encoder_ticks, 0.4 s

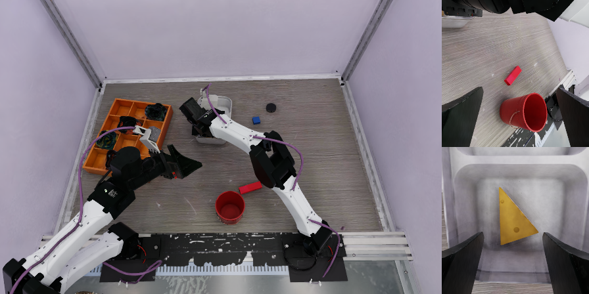R joints 44 137 118 -41 30 43, 439 42 52, 64 -5 -77, -10 -100 -2, 71. L joints -33 44 33 -5 16 -39, 220 90 221, 64 -72 -27, -41 -61 68, 90. Camera -141 -35 952, 49 3 -87, -1 -100 -4
2553,3602,3388,1578,2386,2535,71,1677,2553,2426,1995,2226,1600,90

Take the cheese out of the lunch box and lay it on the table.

2541,3616,3365,1616,2388,2520,70,1677,2553,2426,1995,2226,1600,90
